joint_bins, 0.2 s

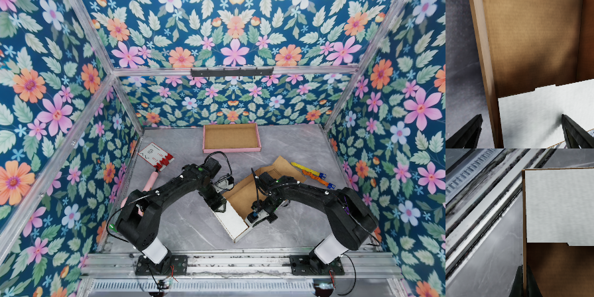R joints 35 93 53 -50 -42 -92, 143 -70 59, -42 51 -75, 79 61 -2, 4. L joints -34 94 65 -54 22 20, 224 83 81, -13 -37 -92, -80 -51 32, 85. Camera -107 50 910, 61 1 -79, 0 -100 -2

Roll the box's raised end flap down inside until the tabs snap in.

128 128 128 128 128 128 0 123 125 127 126 117 102 229
